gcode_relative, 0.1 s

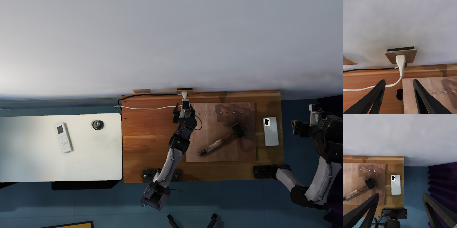R 272 -354 309, 45 -1 -89, 0 -100 1, 92. L 375 173 158, 82 -5 -57, -7 -100 -1, 58. Camera 271 238 1450, 5 0 -100, -4 -100 0

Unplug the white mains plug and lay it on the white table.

T2 G91 G1 X-0.3 Y0.0 Z-0.3 A0.1 B0.1 C-0.1 S57.5
